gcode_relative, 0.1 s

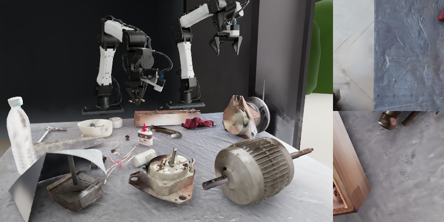R 345 -99 129, -5 7 -100, 91 -40 -7, 37. L 255 339 310, 45 -2 -90, -1 -100 1, 94. Camera 1408 -282 369, -93 26 -26, 27 96 0

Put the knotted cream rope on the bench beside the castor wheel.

T1 G91 G1 X5.3 Y-6.1 Z-18.8 A-0.3 B-0.8 C-2.1 S23.1
